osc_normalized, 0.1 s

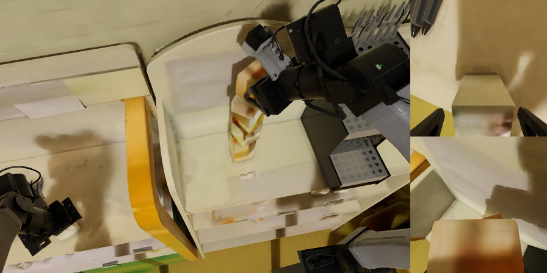R 335 -134 325, 56 39 -73, 57 -82 0, 55. L 184 402 45, 8 6 -99, 55 -83 0, 89. Camera -7 1 777, 48 -2 -88, -14 -99 -5

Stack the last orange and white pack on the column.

[0.000, 0.000, 0.000, 0.000, 0.000, 0.000, 0.30, 0.001, 0.002, -0.010, 0.005, 0.006, 0.002, -0.95]
